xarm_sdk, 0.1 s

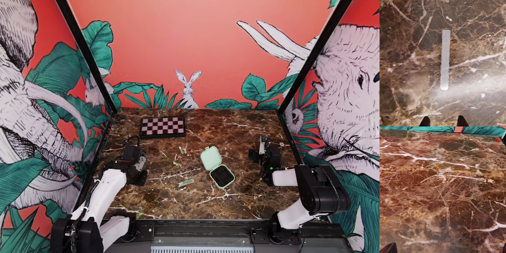R 385 -318 77, 88 -12 -46, -7 -99 12, 91. L 206 289 83, 25 0 -97, -18 -98 -5, 24. Camera -121 55 880, 63 0 -78, 1 -100 1
right.set_servo_cartesian([385.3, -317.8, 76.6, 165.7, -61.6, 8.7])
right.set_gripper_position(850)
left.set_servo_cartesian([206.0, 289.4, 82.8, -176.9, -14.1, -11.3])
left.set_gripper_position(222)

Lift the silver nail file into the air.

left.set_servo_cartesian([201.1, 286.5, 75.6, -179.0, -10.0, -11.9])
left.set_gripper_position(218)
